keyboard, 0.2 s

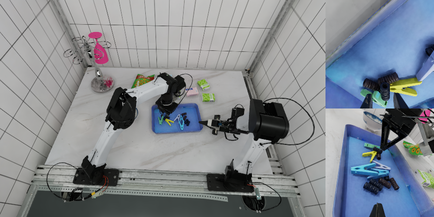R 198 782 452, -94 18 30, 19 -46 87, 0. L 13 785 515, -2 100 -2, 81 1 -58, 26. Camera 833, -1 82 57, 100 1 0

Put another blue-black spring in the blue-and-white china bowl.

L> f4 x1
